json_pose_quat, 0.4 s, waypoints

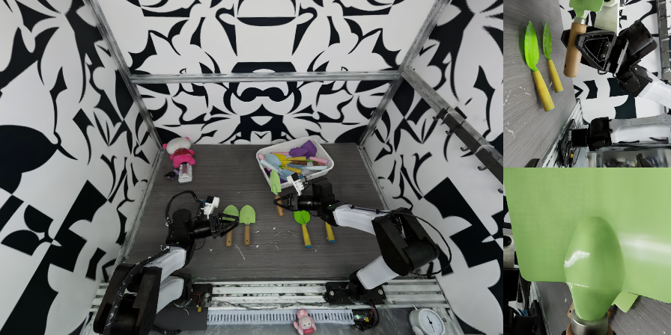R 303 -43 133, 22 92 -33, 40 -39 -83, 22. L 210 122 157, 26 -96 -7, -15 -11 98, 59. Camera -120 64 884, 63 -1 -78, -1 -100 0
{"right": {"position": [0.303, -0.043, 0.133], "rotation": [0.541, -0.807, -0.110, -0.208], "gripper": 0.022}, "left": {"position": [0.210, 0.122, 0.157], "rotation": [0.665, 0.731, 0.033, 0.148], "gripper": 0.059}}

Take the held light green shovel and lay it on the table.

{"right": {"position": [0.260, 0.015, 0.179], "rotation": [0.678, -0.715, -0.018, -0.167], "gripper": 0.000}, "left": {"position": [0.212, 0.119, 0.171], "rotation": [0.682, 0.705, 0.018, 0.192], "gripper": 0.060}}
